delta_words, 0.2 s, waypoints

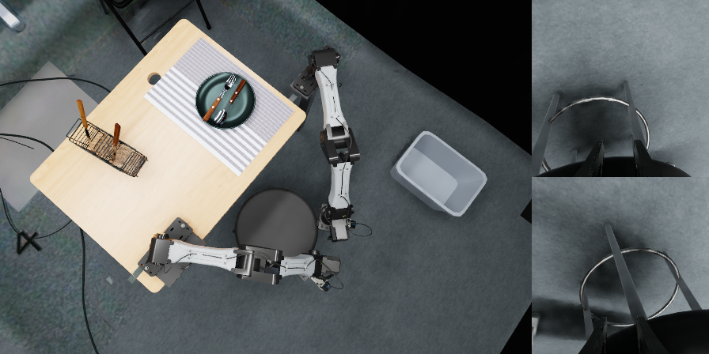R 233 1316 16, -11 98 -14, -21 -16 -96, 29. L 156 1307 -175, -2 96 -27, -73 -20 -65, 28. Camera 1712, 0 99 15, 100 0 0

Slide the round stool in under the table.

R left 49 away 20 tipaway 4 cw 2 tipleft 3 close 1 L left 36 down 5 away 29 tipaway 9 tipleft 6
